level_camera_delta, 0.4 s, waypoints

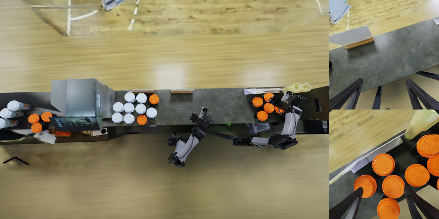R 948 1215 168, 21 90 39, 88 0 -48, 91. L 285 1162 49, 19 80 57, 95 0 -32, 91. Camera 1398, 0 100 8, 100 0 0

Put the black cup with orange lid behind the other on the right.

R497473497504499498501 L500500500500500500501
